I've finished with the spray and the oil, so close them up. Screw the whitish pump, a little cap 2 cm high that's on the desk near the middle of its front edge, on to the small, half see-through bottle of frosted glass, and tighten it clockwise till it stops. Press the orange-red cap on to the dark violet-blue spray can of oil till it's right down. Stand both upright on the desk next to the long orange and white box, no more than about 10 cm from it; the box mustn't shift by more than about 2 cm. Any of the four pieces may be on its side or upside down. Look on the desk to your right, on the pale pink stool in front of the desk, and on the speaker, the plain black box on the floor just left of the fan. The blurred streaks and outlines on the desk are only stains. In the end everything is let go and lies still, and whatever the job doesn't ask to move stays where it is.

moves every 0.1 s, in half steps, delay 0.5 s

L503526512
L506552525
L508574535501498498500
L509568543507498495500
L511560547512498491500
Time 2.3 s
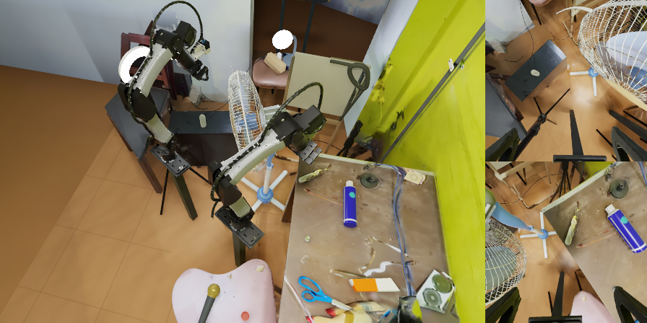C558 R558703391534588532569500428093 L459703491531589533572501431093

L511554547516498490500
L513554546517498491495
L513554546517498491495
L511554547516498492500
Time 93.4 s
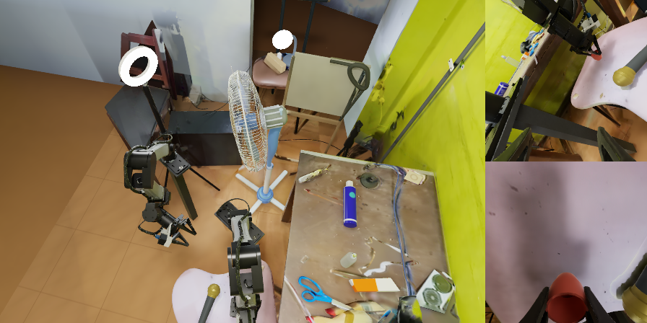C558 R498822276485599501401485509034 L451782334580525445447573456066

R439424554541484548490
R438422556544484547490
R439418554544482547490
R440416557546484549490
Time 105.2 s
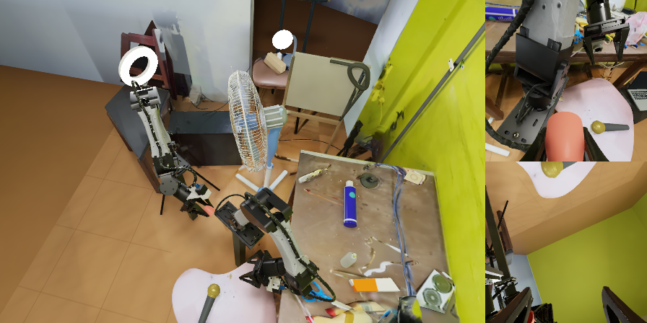C558 R506758301421561503469463413069 L475742350577547457464476410034

R595480529504458472500 L497470562474480546490
R592480535507458472506 L490470564473482545490
R593480537507458472506 L483470563471482546490
R592482542508456473505 L478472564471484546490
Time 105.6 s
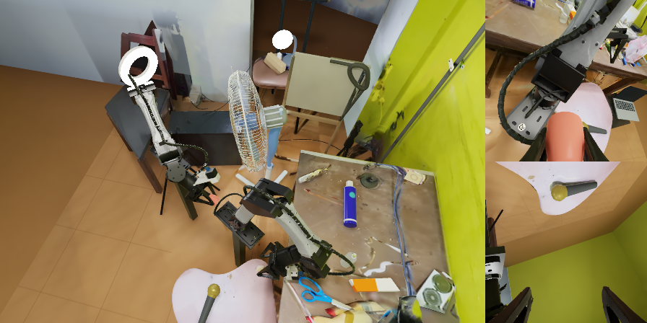C558 R520756305428568488485468406069 L479733358573553457482455413034

R591482546510454475500 L470472563470484545490
R590484548513454474500 L463476563470484545490
R591484549514452476500 L456478562467484545490
R594488549514452476505 L453480560467484545490
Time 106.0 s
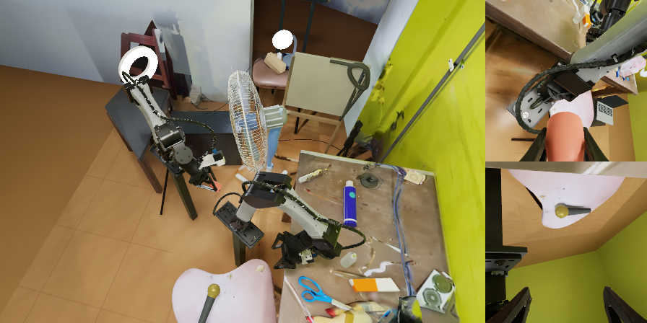C558 R533755312438575476505474404075 L480726368567559456502438421034

R597490551516450477505 L449482559467484545490
R600496551517448478505 L445484553467484545490
R604502549519448479500 L443486549467484545490
R609508545519448482500 L444490545467484545490
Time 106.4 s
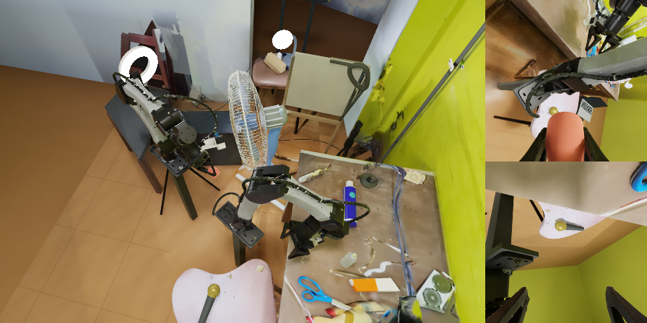C558 R544754320448580469527481406077 L478719379561562451523427436034

R615508545521450483500 L445492543467482545490
R619506543521450483505 L449494539467482545490
R620504541519452482505 L451494533467480545490
R619500540519454482505 L461494527465480544490
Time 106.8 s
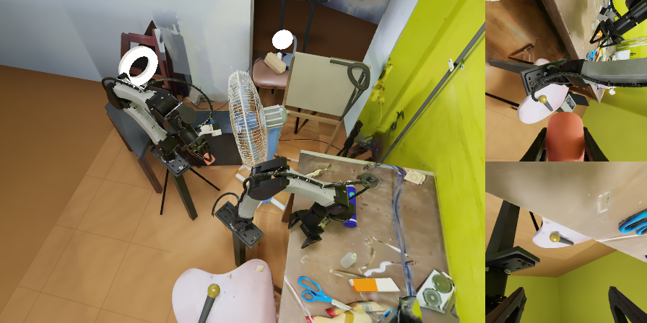C558 R554753329460585466550489414083 L472715390557563447544422454034

R620498541518456481500 L467494525465480544490
R619494543518460481500 L479494527465478541490
R617492546518462481500 L487494526465478541490
R613488551519462479500 L501494528463476540490
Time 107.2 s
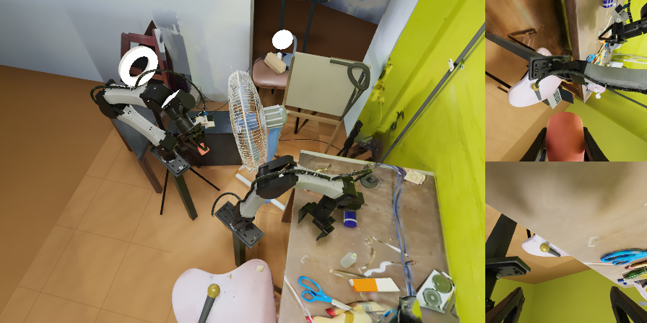C558 R567754336469589467569497427088 L467713399554563444562426476034

R607484551518464481500 L510494533463476537490
R602482555518464481500 L514494534465478531490
R599480558518466481500 L514494531467482525490
R596484563520466480500 L503492512478494515490
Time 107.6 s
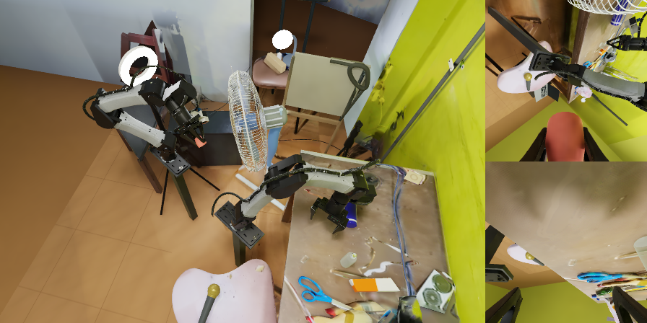C558 R582755341478592469581500442090 L466712407553563444576435499034

R590484563520466480500 L494490498485502509490
R568488549515474484500 L490490490492506504490
R562492544514478483500 L490490490493506502490
R558496543514480483500 L492492491493506502490
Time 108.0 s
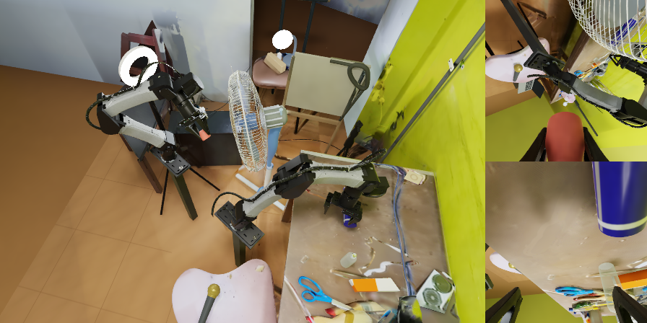C558 R596753348487596474590500456090 L470712415553563443583450523034

R562496541512480481500 L492492491495504503490
R562496541510482480500 L494496495
R552494534509486482500 L495498496
R545500527509490482500
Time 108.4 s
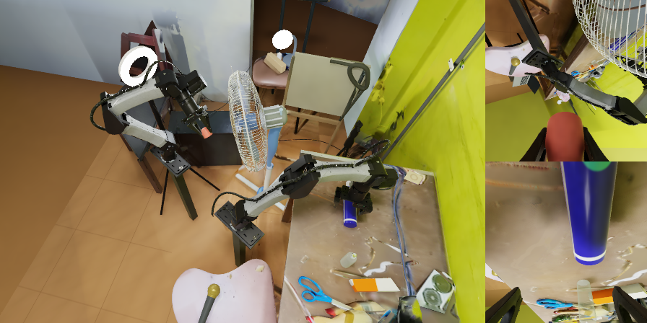C558 R605753355493598480595500468090 L471712416552562441585454527034

R543502523506492482500
R545506520506494482500
R542512521506494482500
R542516521506494482500
